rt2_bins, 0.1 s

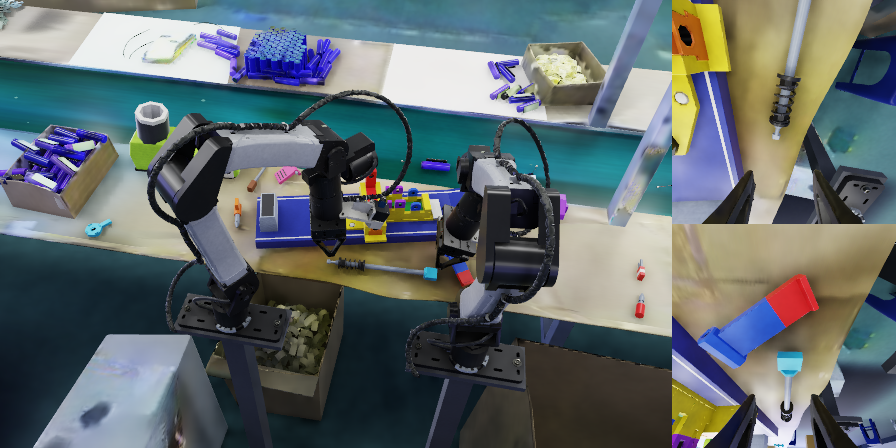R 179 -153 65, 0 27 -96, -100 -6 -1, 44. L 157 62 82, -2 -5 -100, -97 -25 4, 48. Camera -579 -89 970, 66 12 -74, 19 -98 0

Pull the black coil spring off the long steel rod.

0 128 128 128 128 128 128 133 128 128 124 128 128 125 124
